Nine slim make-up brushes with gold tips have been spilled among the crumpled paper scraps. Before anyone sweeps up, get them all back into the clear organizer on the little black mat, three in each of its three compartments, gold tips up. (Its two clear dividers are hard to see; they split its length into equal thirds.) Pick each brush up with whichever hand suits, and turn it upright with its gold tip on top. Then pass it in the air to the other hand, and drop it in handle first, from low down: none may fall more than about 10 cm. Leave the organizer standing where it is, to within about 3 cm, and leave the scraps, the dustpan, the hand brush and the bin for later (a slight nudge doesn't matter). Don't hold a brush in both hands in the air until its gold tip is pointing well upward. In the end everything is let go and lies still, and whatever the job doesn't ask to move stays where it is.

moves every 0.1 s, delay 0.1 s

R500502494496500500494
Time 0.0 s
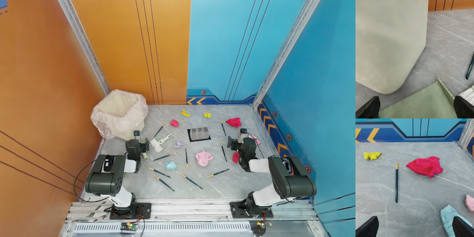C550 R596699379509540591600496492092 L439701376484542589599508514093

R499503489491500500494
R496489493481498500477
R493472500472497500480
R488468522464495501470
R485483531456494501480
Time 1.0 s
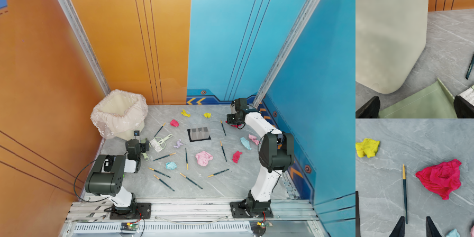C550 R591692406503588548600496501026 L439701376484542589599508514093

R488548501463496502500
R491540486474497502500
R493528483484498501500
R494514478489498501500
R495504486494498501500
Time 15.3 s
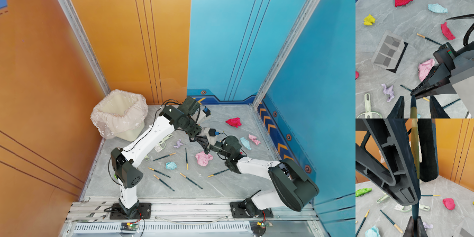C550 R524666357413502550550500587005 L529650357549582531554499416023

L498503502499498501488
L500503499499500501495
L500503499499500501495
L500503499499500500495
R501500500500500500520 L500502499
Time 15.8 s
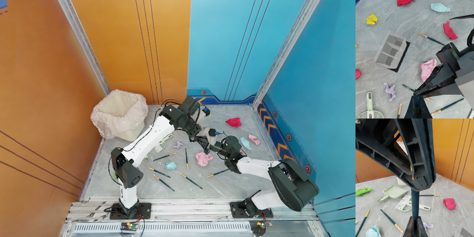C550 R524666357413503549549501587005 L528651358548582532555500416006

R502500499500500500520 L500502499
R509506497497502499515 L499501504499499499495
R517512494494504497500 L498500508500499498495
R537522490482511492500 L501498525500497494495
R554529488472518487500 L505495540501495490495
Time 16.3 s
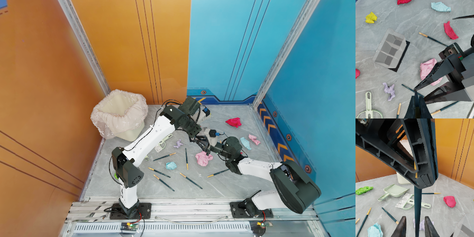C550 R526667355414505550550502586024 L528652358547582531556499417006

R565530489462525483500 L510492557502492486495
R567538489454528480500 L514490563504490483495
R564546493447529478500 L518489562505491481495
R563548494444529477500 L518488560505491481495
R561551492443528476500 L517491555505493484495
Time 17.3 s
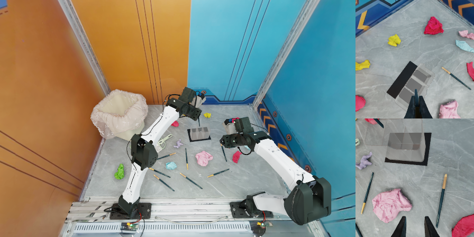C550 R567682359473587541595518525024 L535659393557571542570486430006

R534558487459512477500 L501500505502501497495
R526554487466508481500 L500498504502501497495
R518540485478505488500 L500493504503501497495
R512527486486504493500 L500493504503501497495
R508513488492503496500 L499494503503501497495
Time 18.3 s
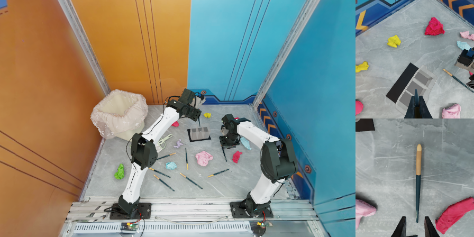C550 R576703360499600504600500510024 L535662395558570542569485430006

R505508487493502499500 L500491499
R504506489495502499500 L500491499
R503503492496501499500 L499492499
R501500496 L499493499
L500495499
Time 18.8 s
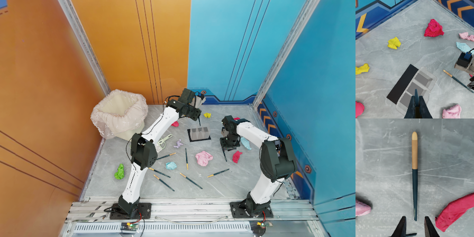C550 R577705357501600498600499508024 L535661395559569542569486429006

L500497500
R500499502
R500499502
R500498503
R500498502
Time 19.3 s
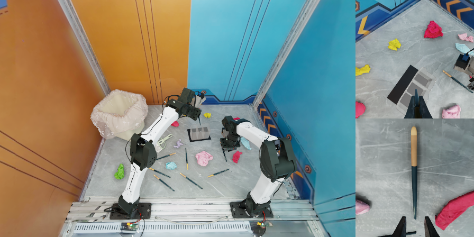C550 R577705356501600497600499508024 L535660395559568543568486428006

R499499502
R499499502 L500502500
R499499502 L500503500
R499499502 L500503499
R499499502 L500504499
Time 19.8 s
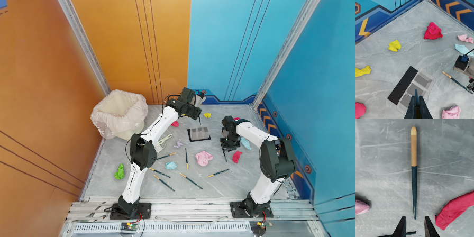C550 R577705356501600497600499508024 L535659395559568544568486428006

R500499502 L499504499
L500505499
L500504499
L500504499
L499504500
R499507503501499501500 L500507501
R499514505502498501500 L501510501498499501495
R499522504 L502515502498500502495
R500528500 L502520504497499503495
R500527497 L502525505497499504495
R500523497 L503531506496499504495
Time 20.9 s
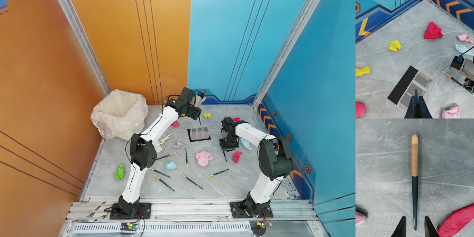C550 R577710357501600499600499509024 L535659395559568543568486428006

R500518498 L503534506496499505495
R500515498500499500500 L504536506496499505495
R500513496 L504536505496499505495
R501513495498499500500 L505536504496500505495
R501510494 L505536504496500505495
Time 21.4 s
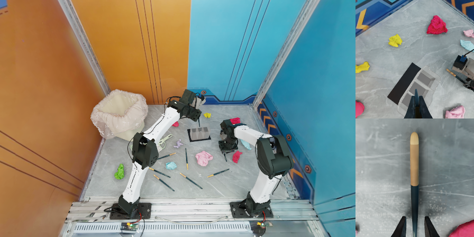C550 R577715358501600500600499509024 L536665396556571542570487429006

R501509494 L504536504496500505495
R501507494 L504534504496500504495
R501506494 L504531504497500504495
R501506494 L503526503498500503495
R501506494 L503522503498500503495
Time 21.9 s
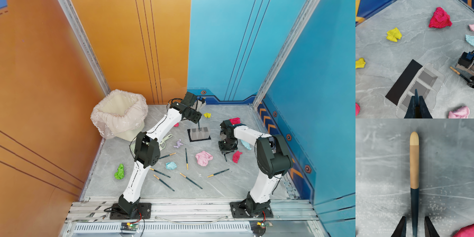C550 R577716358501600499600499509024 L536672397554574540570486430006

R501505493498499500477 L503519502498500503519
R501504492497499500477 L502517502498500503519
R500493492497499500491 L498512499499500503514
R499485492497499500495 L494505496499500503500
R491464496505497505495 L485493483499501505500
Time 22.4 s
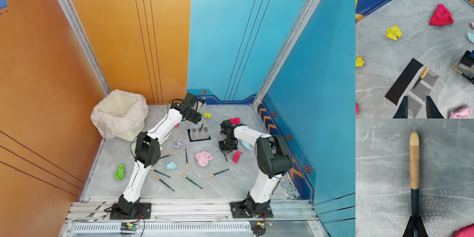C550 R577716357501600499600499509006 L536673397553575539570487430024

R482443503515495511495 L476480471499502506500
R469426510530491519495 L469465456500504507500
R458420512540488525495 L467454448502506506500
R449430507545483528495 L469456442503508507506
R443437509547480530495 L471467437501509509506
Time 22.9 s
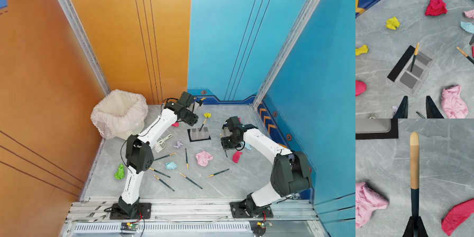C550 R571696358486596525598510517006 L528663384550578537568491427025

R439440512550477530495 L474478436500510510506
R437435515553475530495 L474484436498510510500
R434431514556473530495 L477488443498509509500
R434425511559471530495 L480489449499508508500
R433424507559470529495 L485495463499505506500
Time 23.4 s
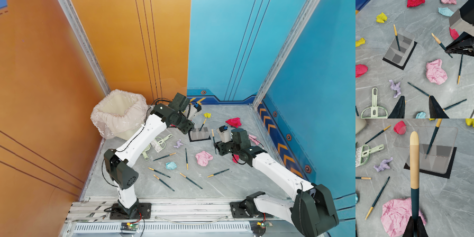C550 R553684356449564558584523549006 L520648361550580534559497419031

R433423503558470528495 L489501474498504505500
R436428501552472525495 L492507487498502504500
R440437497546474522495 L495510494498501504500
R454448495535480517495 L497511497498500504500
R468454494527486514495 L497508498498500503500
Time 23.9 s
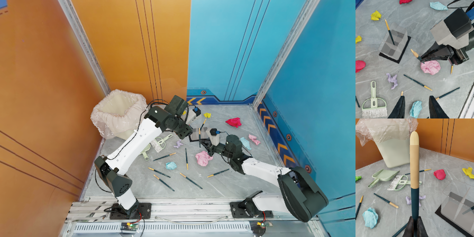C550 R531676358420523556559512580006 L517645353550581532555499417031

R482457494520491511495 L498508498498500503500
R489463495516494509495 L498507498498500503500
R492468495513495507495 L499507498
R493472495511496506495 L499506499
R494476496509497505495 L500505500
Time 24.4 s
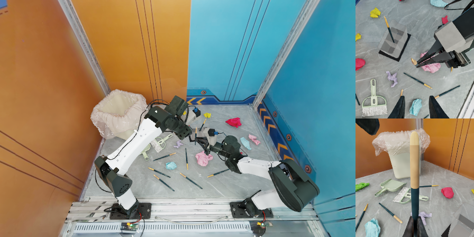C550 R526671358415510552553505585006 L517646352548582531555499417031

R494477496509497505495 L500504501
R495479497508497504495 L500504501
R497483498506498503495 L501503501
R498487500504499502495 L501503501
R499491500503500502495 L501502501
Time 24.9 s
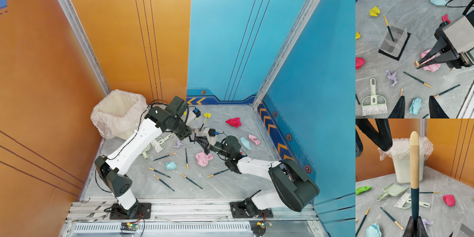C550 R524667357414505550550502587006 L516646352548582531555500417031

R500494500 L501502501
R501498500
hold
hold
hold
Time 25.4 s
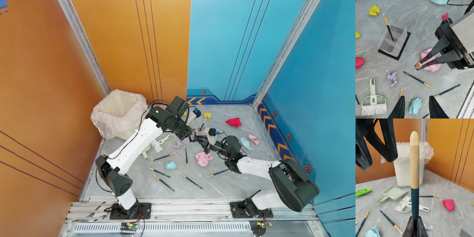C550 R524665357413502550550500587006 L517647352547583531555499417031

hold
L506503504
L512506507501499499500
L520510511
L525511514
L525509515502499498500
L523505516502499497500
L518497514502499497500
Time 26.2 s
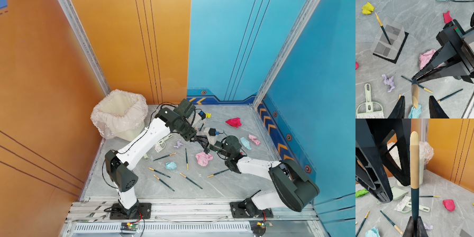C550 R524665357413502550550500587006 L523654355545585528554499416031

L514489512503499495500
L510485508504498495500
L506486504503499496500
L505487504503499496500
L505488504503499496500
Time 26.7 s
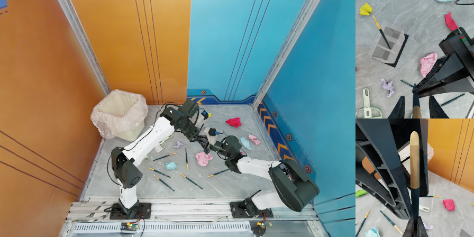C550 R524665357413502550550500587006 L526656357545585528554499416031

L504489504503499496469
L504489504503499497469
L503491503502499497487
L502492503502499497494
R499502500 L502494503501499497494
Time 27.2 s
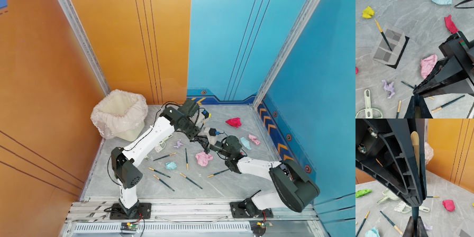C550 R524665357413501550550500587006 L527655357546584529555500416007

R499503500 L503494502501500497494
R500503500499500499519 L503494501
R501503499499500499519 L504494501
R508509496497501497515 L501491501
R514514493495503495500 L494492497498500500494
R529524482492506484500 L491486510498498498494
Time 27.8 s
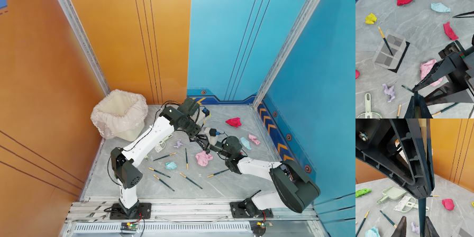C550 R525665356414502551551501586023 L528652358549581531555499417007

R542532473490509474500 L489481525499496496494
R551532465490509462500 L488486542498494493494
R554537463488508453500 L489498549496493492494
R552544464485504447500 L492509551495494491494
R551544465483500443500 L496511552496494489494
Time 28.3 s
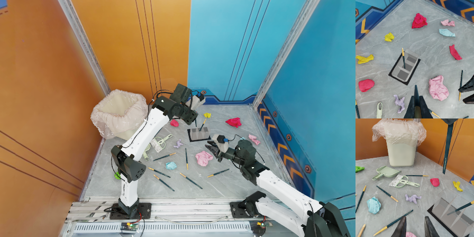C550 R541667346424527559558486581023 L525639374557572541562495422007

R551544464482493442500 L500517551498495490494
R549543462482488442500 L502523550498495491494
R546546463481482445500 L504536536496496496494
R543546464480477448500 L505545524495498500494
R538545468480472452500 L505546510493500504494
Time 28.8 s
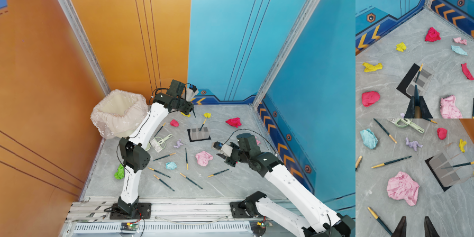C550 R557677337453575547536468588024 L524645393561565546569487428007

R534541471480469455500 L504548504492501507494
R528542475479466460500 L504543502492501507494
R523543478479464463500 L502537500493501507494
R518542482481468471500 L499528499495501506494
R514538486483472477500 L499521497496501506494
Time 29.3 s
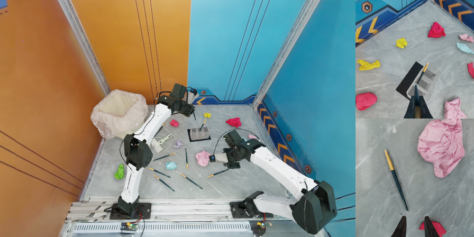C550 R567695331486598514488484598024 L526654396559568543569485429007

R510528488488482485500 L498518497496500505494
R508523488491489490500 L498518497496500505494
R507514488494494494500 L497519497496500505494
R507509488494496496500 L497519497496500505494
R506505489494497496500 L497518497496500505494
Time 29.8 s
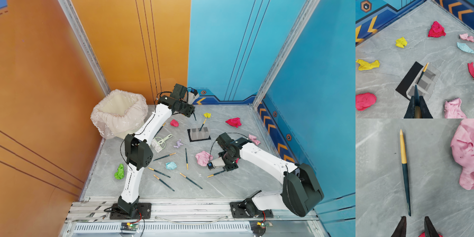C550 R569704330498600505471495596024 L526655396559568543569485430007

R505504489494497496500 L497516497496501504494
R506504489494498496500 L497512497497501503494
R506504488493498496500 L498506498
R506504488494498496500 L498501498
R505502490495498497500
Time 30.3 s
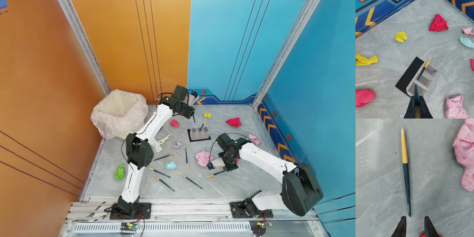C550 R569704329499600504470496595024 L526659396556572541570485430007

R503501493496499498500
R502500495
R501500498
L500498500
R499499501 L500497500
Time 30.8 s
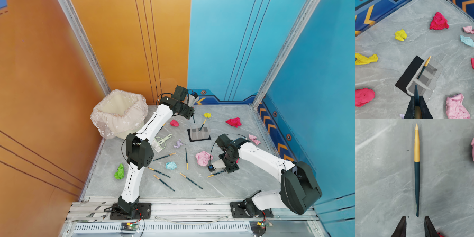C550 R571705327501600499469501595024 L526660395556573540569485430007

R498499502 L500497500
R498499502 L500497500
R499499502 L501497499
R498499502 L501497499
R498499502 L500497500
R499499502 L500497500
R499499502 L500497500
R499499502 L501497499
L500497500
L500498500
L500498500
L500498500
R496507502502499501500 L500498499
R492514504502498501500 L499498498
R492522503 L498501496500500501494
R495529500 L497504495
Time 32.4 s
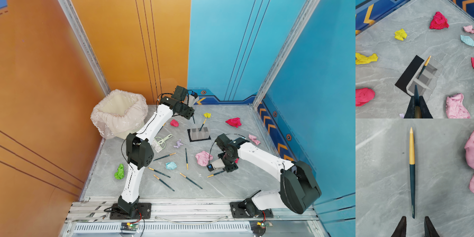C550 R569706328500600501467499594024 L525661395556573539570485430007

R499527498 L498507497500500502494
R500522499 L499510500500500503494
R500516499 L502514503500500504494
R500513499500500500500 L503521504499500505494
R501512497 L505528505497500506494
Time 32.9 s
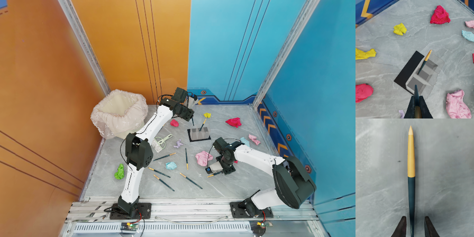C550 R569714328500600501466500594024 L525663394554575538570485430007

R501511496 L505534506496500507494
R502509495 L505538508495500507494
R502507495 L504535507496500507494
R502506495 L502525506497500505494
R502506495 L502518505498500504494
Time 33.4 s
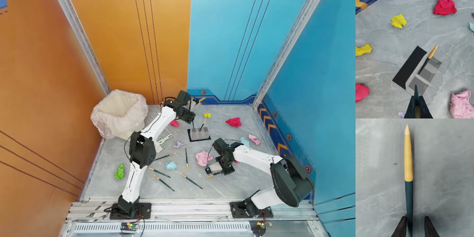C550 R568715328500600501466499594024 L526672395551579534570486430007

R502506495 L502513504499500503494
R502504495 L501512504499500503494
R502503495498500499477 L501512503499500503518
R503502494498500499477 L501512502499500504518
R503494492497501499491 L497507500498500504515
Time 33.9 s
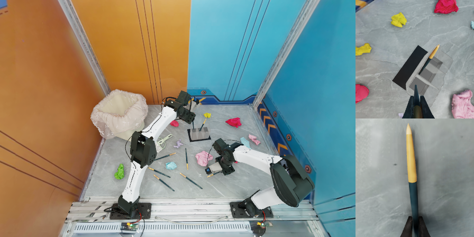C550 R568716328500600501466499594007 L527673395550579534570486430016

R502486492497502499500 L494502497498500504500
R495466497502509506500 L487490486499500504500
R487447506508517514500 L480479475500500505500
R476435517516527526496 L477466460502502505500
R471434522520534535496 L477453450504504505500
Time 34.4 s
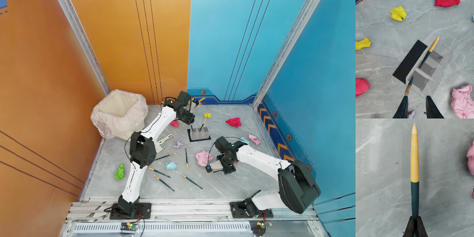C550 R566707329494600506474493596005 L524672391547582532570488430024

R467440524518535543496 L481451443505506504506
R463443528519534548496 L484459440505508505506
R458446531517530554496 L485472438502509506506
R454443535517526558496 L486479438501509507500
R451436540518519563496 L489484445501508506500
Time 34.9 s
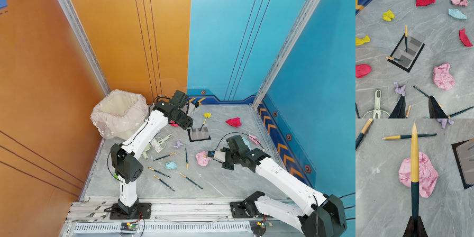C550 R555689335457582537523470593005 L519652369548581534563495423031

R449427542519514566496 L490486450501508505500
R447424542519506567496 L491491465501506504500
R446419540519500566496 L492496477500504503500
R448426538517495558496 L494502488499501503500
R450433535515491553496 L495506493499500503500
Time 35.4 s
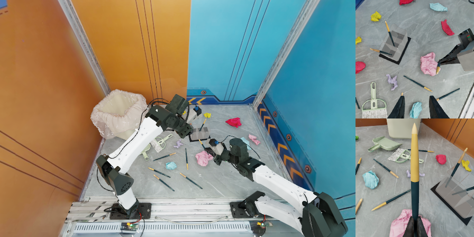C550 R538680347427542554554487583005 L518644354550581532555499417032

R458443528514491542496 L496506496499500503500
R466451521512492532496 L495505497
R478451511513494524496 L495503498
R489445505515496518496 L496503498
R493446503516498514496 L496502498
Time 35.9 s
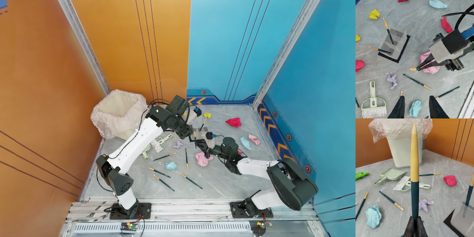C550 R526679356416520550552506585005 L518645353549581531555499416032

R495457502513498510496 L497501498
R497464502511499508496 L498500498
R497466502510499507496
R498469502510500507496
R499476501508500505496
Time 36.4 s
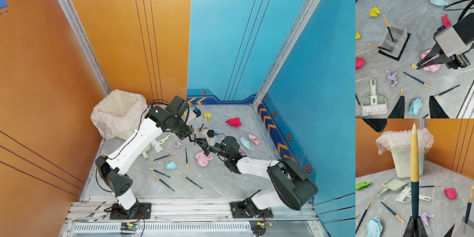C550 R524671357414509550550504586005 L517646352548582531555499417032

R500484499506500504496
R500491500503500502496
R500496500
hold
hold
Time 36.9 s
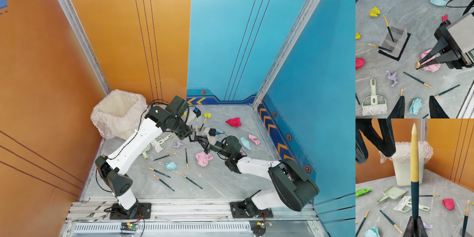C550 R524665357413502550550501587005 L517646352548582531555499417032

R500502500
R500503500
R500503500
R501503501
R501503501
R501503501
R500503500
R500502500
R500502500
R501502501
R501502501
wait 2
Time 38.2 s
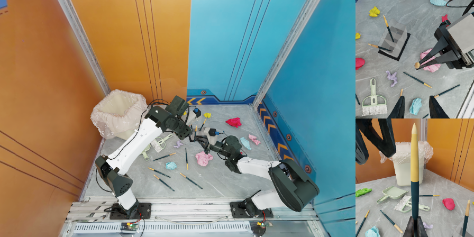C550 R524666357413502550550501587005 L517646352548582531555499417032

hold
L506504504
L512507508
L520511512
L526515518
L527513520
L525506520502498498500
L520498517503497497500
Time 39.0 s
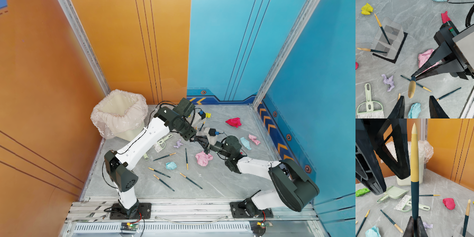C550 R524666357413503550550501587005 L523652354546584528553499415032

L516494514503497497500
L511494511502498497500
L507496510502498498500
L506497509502498498500
L505497509502498498500
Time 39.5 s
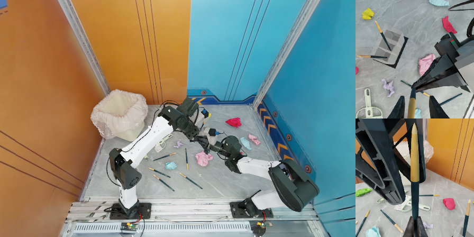C550 R524666357413503550550501587005 L526652356547584529554499416032

L505497508501498498468
L505498508501498498468
L505498507501499499488
L506498504501500498495
L505498504501499498495
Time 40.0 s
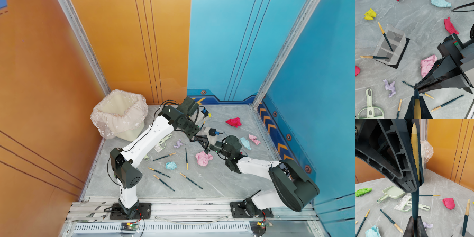C550 R524666357413503550550501587005 L526652357546583530555500416006

L504498503501499498495
R499500499500500500520 L504498503
R500501498500500500520 L504498503
R506507494498501498515 L500493502
R512513490495502497500 L493490499
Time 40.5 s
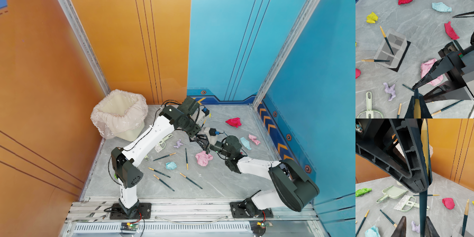C550 R524666357413503550550501587024 L528652359548582532556500417006

R520524472482504490500 L493481514503497499495
R526537455470505484500 L492475529506494497495
R521544441460503476500 L494475550511489496495
R513554435453501470500 L494479563514486495495
R507561442450501463500 L499499560510487498495
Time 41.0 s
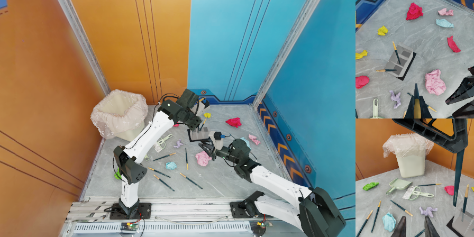C550 R530664344416518551553509585024 L529643368552576540561501420006

R507559447452502458500 L503513555508488500495
R509558451457501454500 L502529540503490503495
R511559453462500451500 L500537526500492505495
R513561458468500448500 L496535514498495506495
R514559461473498447500 L495535508495497508495
